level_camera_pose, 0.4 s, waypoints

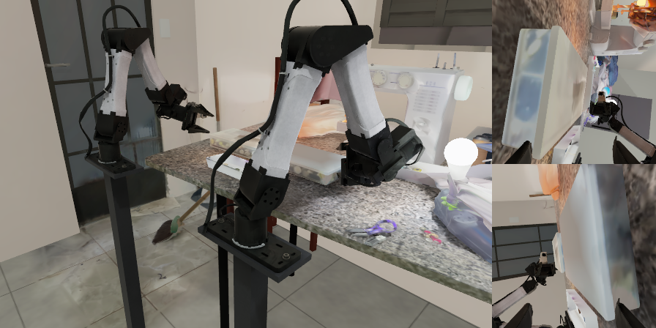R 253 316 856, -24 26 94, 6 96 -26, 61. L -140 312 1250, 93 26 -24, 26 -96 -6, 60. Camera 391, 0 35 94, 100 0 0
R563579464476526594506596474061 L465578562593526476526404494060

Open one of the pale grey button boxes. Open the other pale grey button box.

R563584466476527593506596474060 L467582560593527476527404496060
